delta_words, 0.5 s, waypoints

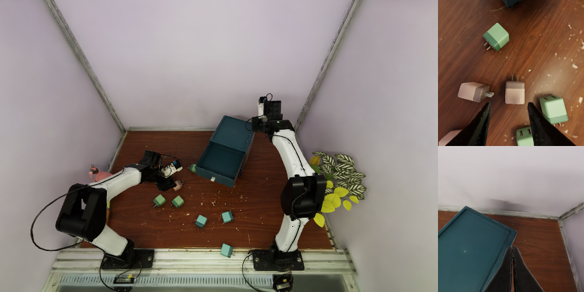R 198 609 647, -7 61 79, 100 0 9, 0. L -230 829 448, 40 87 30, 56 3 -83, 58. Camera 898, 1 77 63, 100 -1 0

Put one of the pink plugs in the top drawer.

R right 1 up 1 near 2 tipaway 0 L right 3 down 3 near 7 tipnear 2 cw 1 tipright 1 open 1
